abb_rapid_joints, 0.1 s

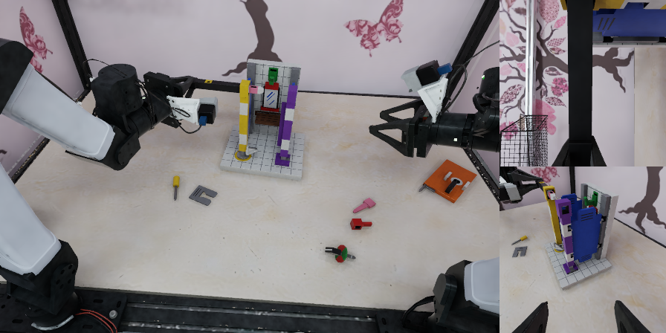R joints -15 73 42 -14 -64 -42, 316 -230 192, 52 80 -31, 84 -55 0, 59. L joints -15 90 30 60 10 89, 409 157 202, 90 -44 0, 0 0 -100, 16. Camera -193 5 543, 72 2 -69, 5 -100 3
T_ROB_R: MoveAbsJ [-14.6,73.2,41.7,-14.0,-64.1,-42.5], vmax, fine, tool0;
T_ROB_R: g_MoveTo 59.2;
T_ROB_L: MoveAbsJ [-15.2,89.7,30.0,59.8,10.4,89.1], vmax, fine, tool0;
T_ROB_L: g_MoveTo 15.8;

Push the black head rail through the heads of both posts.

T_ROB_R: g_MoveTo 59.8;
T_ROB_L: MoveAbsJ [-18.7,90.1,31.4,58.3,6.6,89.0], vmax, fine, tool0;
T_ROB_L: g_MoveTo 0.0;
